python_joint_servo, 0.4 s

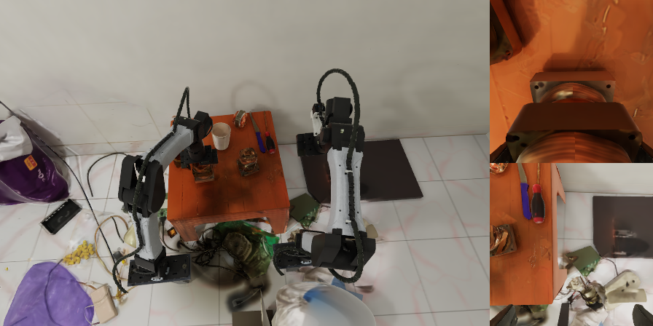R joints -13 72 82 -72 -6 -11, 281 -296 262, 48 0 -88, -1 -100 0, 93. L joints -25 117 94 -67 0 -28, 351 87 75, -1 0 -100, 5 -100 0, 92. Camera -132 -47 945, 48 -3 -88, -10 -99 -2
right.servo_j([-0.220, 1.258, 1.426, -1.251, -0.104, -0.184])
right.gripper.move(0.093)
left.servo_j([-0.430, 2.049, 1.645, -1.178, 0.001, -0.486])
left.gripper.move(0.092)

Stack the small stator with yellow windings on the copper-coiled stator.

left.servo_j([-0.380, 2.088, 2.000, -1.515, 0.001, -0.474])
left.gripper.move(0.093)
